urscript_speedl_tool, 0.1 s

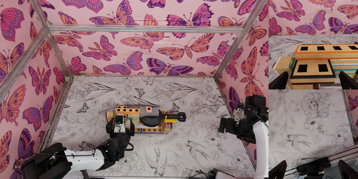R 452 672 299, 8 98 18, 93 0 -38, 93. L -56 731 396, 3 19 98, 100 1 -3, 93. Camera 879, 1 77 64, 100 -1 0

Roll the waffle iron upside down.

speedl(in_tool([0.000, 0.000, 0.000, 0.00, 0.00, 0.00]), a=5) # right
rq_move(0) # right
speedl(in_tool([-0.003, -0.005, -0.077, 0.03, 0.00, -0.02]), a=5) # left
rq_move(1) # left
